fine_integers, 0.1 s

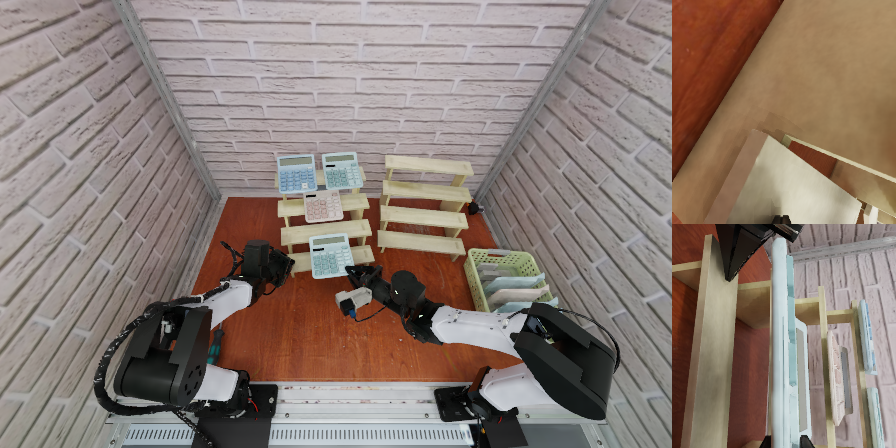R 292 20 166, 63 75 -19, 26 3 97, 11. L 372 202 76, 66 -40 -63, 52 -35 77, 0. Camera -48 60 799, 63 0 -78, 0 -100 1
29225,2002,16590,9340,19913,17488,1131,37206,20246,7572,20370,11041,5521,0

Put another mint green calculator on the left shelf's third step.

30929,2653,16363,8807,19764,17681,0,35544,20821,5166,20971,11805,4802,0
